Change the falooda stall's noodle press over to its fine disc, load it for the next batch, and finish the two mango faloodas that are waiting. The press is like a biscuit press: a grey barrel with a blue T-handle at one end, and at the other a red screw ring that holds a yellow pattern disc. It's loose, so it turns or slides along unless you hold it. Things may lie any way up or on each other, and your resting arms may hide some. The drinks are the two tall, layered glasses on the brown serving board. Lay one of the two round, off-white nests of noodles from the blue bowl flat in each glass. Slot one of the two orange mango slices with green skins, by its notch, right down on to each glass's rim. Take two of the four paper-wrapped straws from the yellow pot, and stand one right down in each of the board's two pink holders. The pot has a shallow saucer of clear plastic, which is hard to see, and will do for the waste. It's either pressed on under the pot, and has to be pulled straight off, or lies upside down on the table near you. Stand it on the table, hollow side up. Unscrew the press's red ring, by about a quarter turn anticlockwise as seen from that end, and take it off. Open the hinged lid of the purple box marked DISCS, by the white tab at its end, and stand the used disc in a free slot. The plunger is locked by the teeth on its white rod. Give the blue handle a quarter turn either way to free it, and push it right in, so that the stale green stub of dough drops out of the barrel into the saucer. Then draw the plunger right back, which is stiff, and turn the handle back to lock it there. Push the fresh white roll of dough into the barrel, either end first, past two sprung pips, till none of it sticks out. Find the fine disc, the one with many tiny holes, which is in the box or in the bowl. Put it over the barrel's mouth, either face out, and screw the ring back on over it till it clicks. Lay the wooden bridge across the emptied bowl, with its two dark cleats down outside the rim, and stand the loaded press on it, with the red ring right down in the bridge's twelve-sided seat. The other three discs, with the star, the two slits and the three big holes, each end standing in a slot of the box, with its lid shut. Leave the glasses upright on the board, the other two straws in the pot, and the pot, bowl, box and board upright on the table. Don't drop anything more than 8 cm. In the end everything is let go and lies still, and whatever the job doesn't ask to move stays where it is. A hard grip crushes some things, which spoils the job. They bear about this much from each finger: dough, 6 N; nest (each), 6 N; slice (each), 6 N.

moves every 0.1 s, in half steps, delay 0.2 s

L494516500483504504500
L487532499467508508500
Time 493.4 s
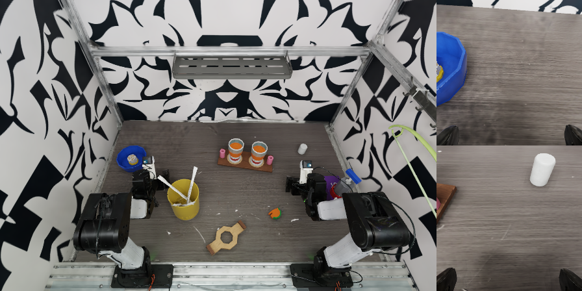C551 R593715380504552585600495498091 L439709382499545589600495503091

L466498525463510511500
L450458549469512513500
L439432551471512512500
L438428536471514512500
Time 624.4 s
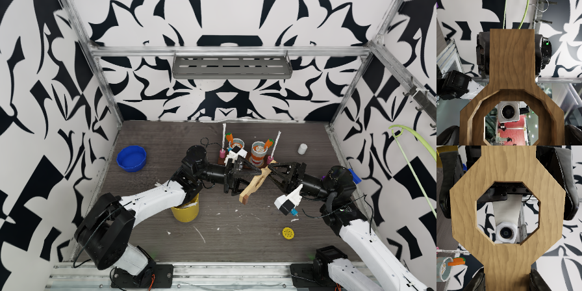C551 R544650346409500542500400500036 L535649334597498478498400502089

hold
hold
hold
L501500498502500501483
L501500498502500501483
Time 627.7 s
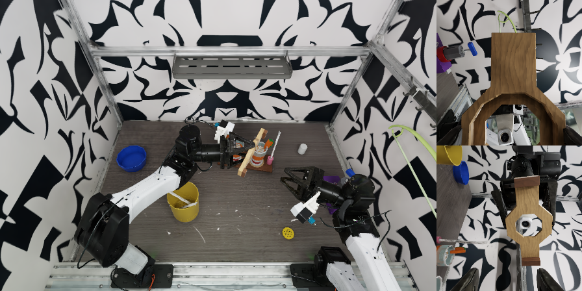C551 R554649340410499543499400496051 L530639357600500506501402480080

L414580633518452540490
L406576626520454541490
L396576613519456544490
L388576606517458548490
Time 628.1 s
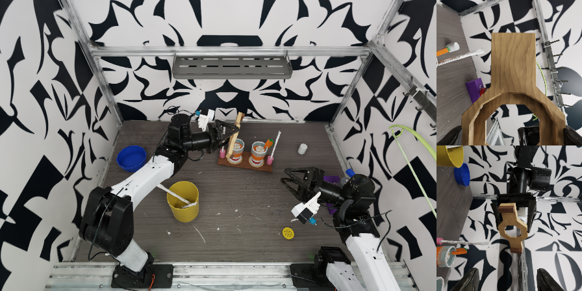C551 R555649340409499542499400497051 L517646380593512534522406473080

L380578594514462551490
L374578587511464552490
L369582574506468554490
L365584567504470555490
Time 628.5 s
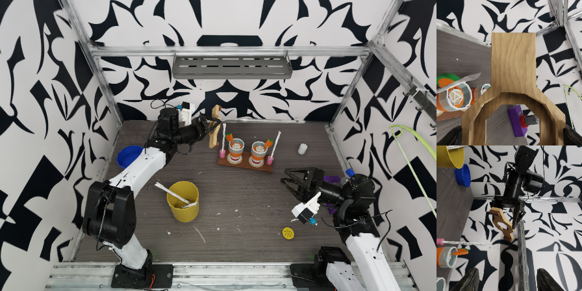C551 R555649340409500542500400498051 L499654397578526557547416473080

L360584554500474558490
L357584544496476559490
L352584531491478559490
L349582521489480560490
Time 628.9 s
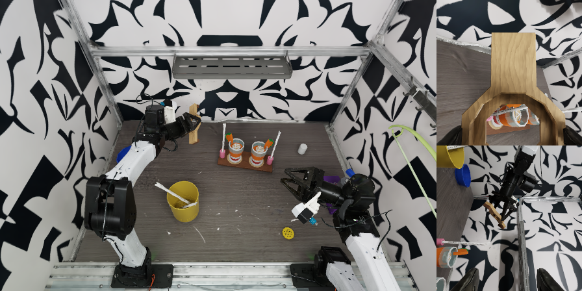C551 R555649340409500542500400498051 L477664409558541570570431481080

L348584508485484559490
L347582499481488559490
L350582487475490557490
L349580478473492556490
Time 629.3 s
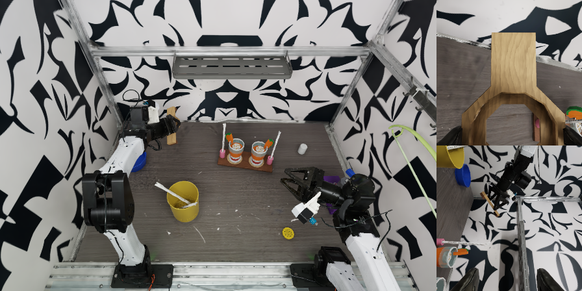C551 R555649340409500542500400498051 L453672414535555575588453493080

L357588468469496550490
L362594464466498547490
L376606459463500539490
L391612454461500534490
